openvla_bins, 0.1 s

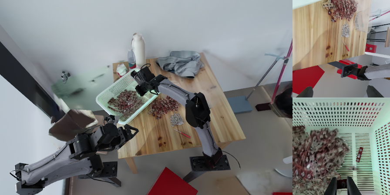R -45 -54 1051, -42 9 90, 68 -62 38, 17. L -72 179 795, 66 -2 75, 60 -58 -55, 79. Camera 976, -2 -55 -84

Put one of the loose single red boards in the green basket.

127 131 137 127 129 128 35 128 128 128 128 128 128 221
